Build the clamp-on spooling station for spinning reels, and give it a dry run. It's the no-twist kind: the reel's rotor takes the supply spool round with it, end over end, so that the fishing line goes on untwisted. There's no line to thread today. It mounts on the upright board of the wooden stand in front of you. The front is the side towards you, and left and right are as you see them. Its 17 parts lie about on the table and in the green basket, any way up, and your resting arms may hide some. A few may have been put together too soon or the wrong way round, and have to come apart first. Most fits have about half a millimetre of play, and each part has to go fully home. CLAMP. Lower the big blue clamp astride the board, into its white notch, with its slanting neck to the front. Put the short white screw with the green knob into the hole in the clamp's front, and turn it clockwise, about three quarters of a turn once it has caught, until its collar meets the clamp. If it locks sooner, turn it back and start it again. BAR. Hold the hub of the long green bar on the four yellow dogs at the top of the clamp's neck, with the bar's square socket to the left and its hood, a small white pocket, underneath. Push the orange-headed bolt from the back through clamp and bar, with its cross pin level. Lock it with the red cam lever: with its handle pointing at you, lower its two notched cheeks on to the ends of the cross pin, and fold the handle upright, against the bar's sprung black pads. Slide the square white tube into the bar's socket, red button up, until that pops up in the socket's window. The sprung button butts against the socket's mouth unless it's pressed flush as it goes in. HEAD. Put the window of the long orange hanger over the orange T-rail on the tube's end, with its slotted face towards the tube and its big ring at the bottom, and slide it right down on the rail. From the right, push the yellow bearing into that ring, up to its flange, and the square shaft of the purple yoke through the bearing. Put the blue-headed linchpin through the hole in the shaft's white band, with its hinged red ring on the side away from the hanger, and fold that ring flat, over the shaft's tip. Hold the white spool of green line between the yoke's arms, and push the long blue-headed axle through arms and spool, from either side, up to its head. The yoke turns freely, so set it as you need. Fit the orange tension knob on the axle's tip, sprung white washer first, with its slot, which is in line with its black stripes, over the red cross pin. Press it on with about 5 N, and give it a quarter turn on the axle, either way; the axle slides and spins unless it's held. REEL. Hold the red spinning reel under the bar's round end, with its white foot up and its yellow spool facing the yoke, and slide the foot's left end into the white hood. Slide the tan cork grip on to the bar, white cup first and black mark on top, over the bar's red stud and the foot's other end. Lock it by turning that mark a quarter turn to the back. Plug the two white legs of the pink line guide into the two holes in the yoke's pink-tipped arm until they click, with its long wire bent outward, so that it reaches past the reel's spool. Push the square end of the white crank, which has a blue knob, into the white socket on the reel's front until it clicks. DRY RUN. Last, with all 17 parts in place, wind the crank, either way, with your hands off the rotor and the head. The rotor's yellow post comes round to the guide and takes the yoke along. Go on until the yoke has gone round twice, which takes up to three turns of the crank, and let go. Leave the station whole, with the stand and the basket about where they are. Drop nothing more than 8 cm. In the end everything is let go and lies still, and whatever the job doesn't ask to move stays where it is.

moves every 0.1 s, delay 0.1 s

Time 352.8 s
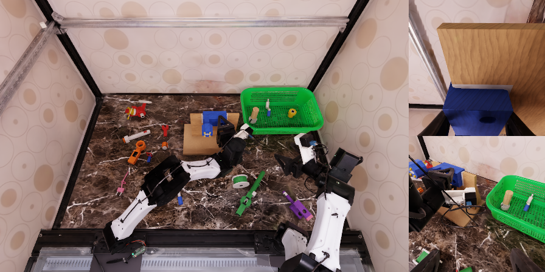C558 R567671345448537577583502556074 L512689389472501596500600499056

L500500500500500500490
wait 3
L498494502501500498490
L496486504503499496490
L496487504503499496536
L496487503503499497536
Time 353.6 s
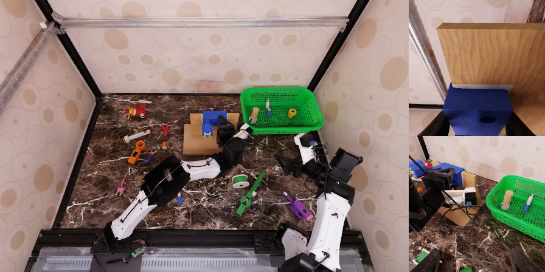C558 R567671345448537577583502556074 L512689389472501596500600499058

L496487502503499496529
L494488502503498496500
L495486496503498495500
L497484490503498495500
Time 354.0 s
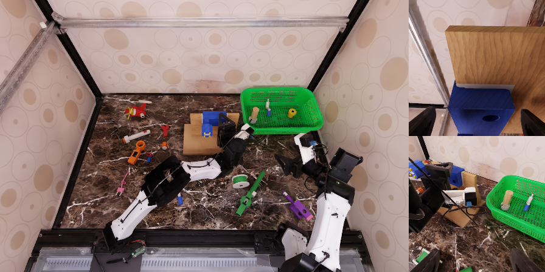C558 R567671345448537577583502556074 L513688389472500596501600500090

L499485486503499495500
L499486485503500495500
L495490489501499497500
L492490494501499498500
